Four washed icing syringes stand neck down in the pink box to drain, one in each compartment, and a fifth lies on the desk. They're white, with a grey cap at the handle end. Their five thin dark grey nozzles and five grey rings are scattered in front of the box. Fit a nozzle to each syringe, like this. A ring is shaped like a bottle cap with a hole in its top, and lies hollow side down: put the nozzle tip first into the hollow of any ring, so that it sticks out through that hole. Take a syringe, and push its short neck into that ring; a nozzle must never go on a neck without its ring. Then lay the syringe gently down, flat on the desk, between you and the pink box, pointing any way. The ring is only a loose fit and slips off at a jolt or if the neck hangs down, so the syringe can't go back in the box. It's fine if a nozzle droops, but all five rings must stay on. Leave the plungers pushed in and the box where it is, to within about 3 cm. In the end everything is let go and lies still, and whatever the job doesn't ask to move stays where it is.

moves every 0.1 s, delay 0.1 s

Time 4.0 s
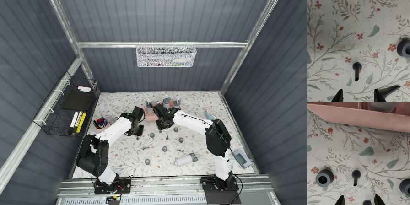C550 R512707366488594531592499538038 L471708353504598520599500483038

R499503497 L501498499
R500502497
hold
hold
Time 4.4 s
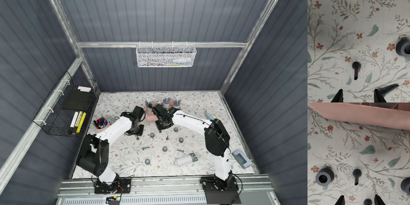C550 R512707365489595530592499538038 L471707353503598519599500484038

hold
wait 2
R500503502 L500503501
R499506502 L500506501
R497514504 L500514501
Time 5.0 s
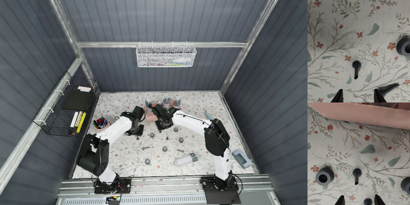C550 R512707365489595530592499538038 L471708353503598518599500484038

R496520506 L500521501
R497524507 L500528500
R500526507 L501530499
R505522506 L505523499
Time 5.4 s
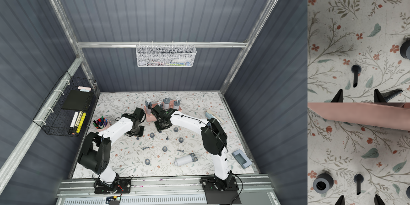C550 R510712367489595530592499538038 L471713353503598518599500484038

R510518506 L509516499
R515511507 L514509499
R519507509 L515506497
R521503510 L515505496
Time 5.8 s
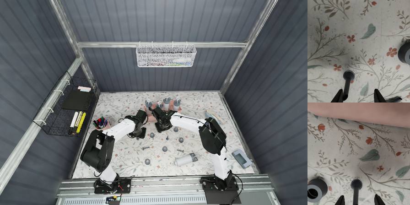C550 R512717367489595529593499538038 L475717353504598518598499482038

R520499509 L515503497
R519493508502498502500 L515499499
R518488508502498502500 L515495501
R517478507503498502500 L512488501
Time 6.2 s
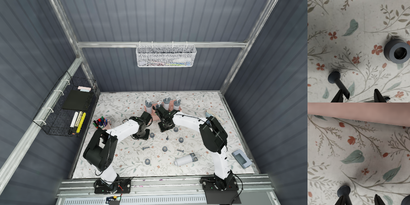C550 R518720370491596527593498537038 L481717351505598517598498482038

R515470507503498503500 L508485499501499502500
R512467501502499502500 L502483495499503504500
R510466496 L497482490498507505500
R506470491500501501500 L490486485496513507500
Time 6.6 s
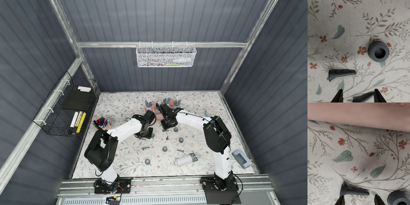C550 R521716371490596527593499537038 L486713351506598518598498481038

R503472487500502501500 L486489480495519507500
R502476484499504501500 L484490477494524507518
R500478481498504501500 L484490476494526507518
R499479480498505501500 L484491475494528507510
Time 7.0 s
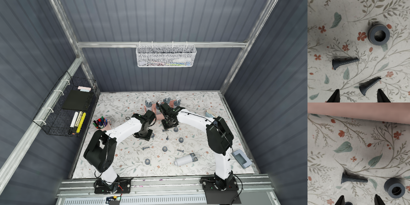C550 R522712368492597525594499535038 L483711346502599511594502465050

R499479481499505501500 L483493474493529507500
R499478481499506501500 L483495473492529507500
R500478481499506501500 L483496471491530507500
R500478481499506500500 L482497470491530507500
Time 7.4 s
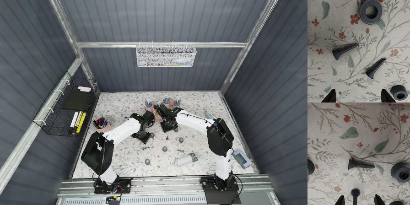C550 R521711361494598521595499532038 L480709341498600506582505443055

R501479481499506500500 L481498469491530507500
R502481483500506500500 L481497469491529507500
R503483486500505501500 L482498472492527507500
R504485490501505501500 L484498476493522506500
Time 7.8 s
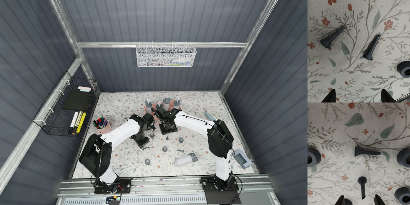C550 R519709356496598518596499527038 L477708334494600499563503423055

R504488494501504501500 L485499479494519506500
R504490495502503501500 L485499482495516506500
R504492496 L485499483496515505500
R504493496 L485498483496513505500
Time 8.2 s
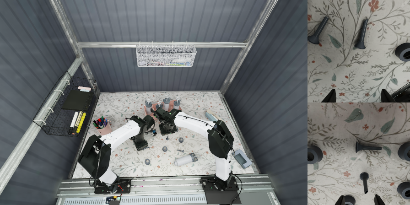C550 R519708354497598517597499524038 L475708330490599496550501414055

R506496496 L486498484496513505500
R506498496 L487498484496513505500
R506496498 L488499486496510504500
R504493499 L488500488497506503500
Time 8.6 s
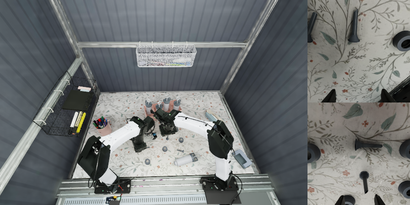C550 R520710353498599516597498523038 L474707327487599494539500408055

R504491499 L490499491498504503500
R504491499 L490500492499503502500
R505492499 L491499492499502502500
R505492499 L491500492499502502500
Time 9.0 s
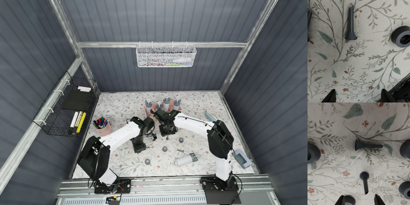C550 R519710353497599517597499523038 L473707326486599494537499407055

R504492499 L493499494
R502494501 L495500497
R502498501 L497500498
R502502500
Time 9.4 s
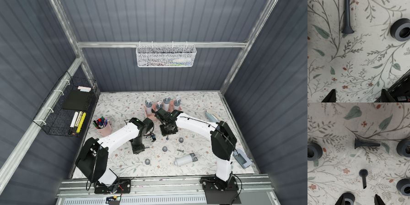C550 R520707353496598519597500523038 L471707325484599493535499406055

R501502500
hold
hold
hold
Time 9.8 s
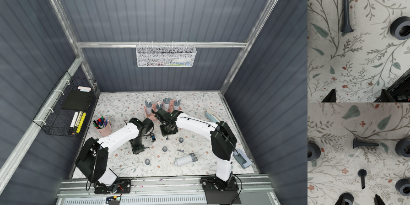C550 R521708353497598519597499523038 L471707325484598493535499406055

R500503500497500499500 L502500499500501500500
R500507500495500499500 L504501498500502500500
R501514500491500498500 L509501495500506500500
R501522500487500497500 L514501492500509500500
R499528498485500497500 L519502489500513500500
R500531497485499497500 L521502488500514500500
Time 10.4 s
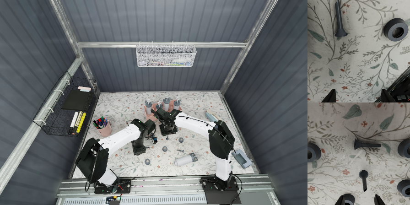C550 R520710354498599515597499523038 L473707323483598494528499404055

R496524494489499498500 L522503488500515500500
R490516494492499499500 L523503488500516500500
R485509494494499500500 L524504489500516500500
R482507494495499500500 L525505490500516500500
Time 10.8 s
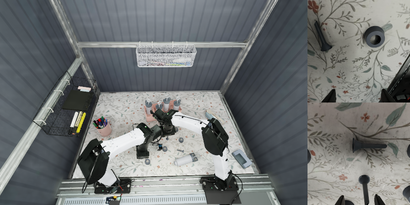C550 R519715353500600508597498523038 L480707317482598497511499401055

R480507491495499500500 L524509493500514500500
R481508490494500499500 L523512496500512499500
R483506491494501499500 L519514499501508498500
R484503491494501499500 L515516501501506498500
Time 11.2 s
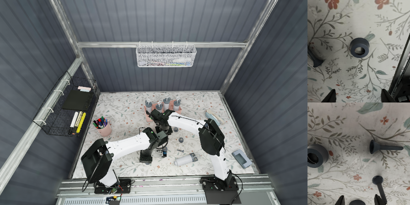C550 R513714352499600508597499524038 L485709313481598499496498400055

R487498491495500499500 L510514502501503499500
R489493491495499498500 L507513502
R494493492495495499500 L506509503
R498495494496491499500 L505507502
